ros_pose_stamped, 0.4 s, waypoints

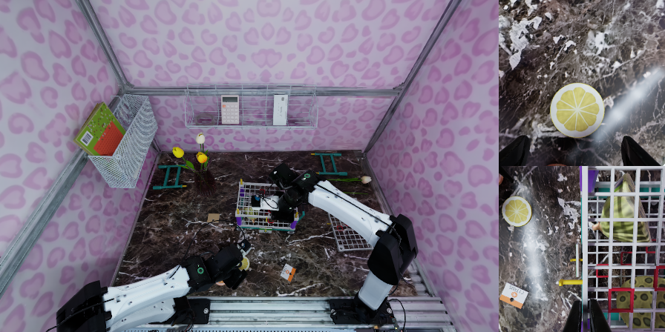R 275 -22 163, 3 34 -94, 100 -8 1, 7. L 137 117 48, 35 -35 -87, -71 -70 0, 76. Camera -81 59 886, 63 1 -77, 0 -100 -1
right_pose: {position: {x: 0.2746, y: -0.0220, z: 0.1627}, orientation: {x: -0.723, y: -0.669, z: -0.128, w: 0.114}}
right_gripper: {position: 0.0066}
left_pose: {position: {x: 0.1369, y: 0.1165, z: 0.0477}, orientation: {x: 0.891, y: -0.373, z: 0.239, w: 0.099}}
left_gripper: {position: 0.0757}

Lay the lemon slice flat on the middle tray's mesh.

right_pose: {position: {x: 0.2734, y: -0.0260, z: 0.1679}, orientation: {x: -0.721, y: -0.672, z: -0.126, w: 0.115}}
right_gripper: {position: 0.0216}
left_pose: {position: {x: 0.1518, y: 0.0993, z: 0.0317}, orientation: {x: 0.890, y: -0.373, z: 0.241, w: 0.099}}
left_gripper: {position: 0.0751}
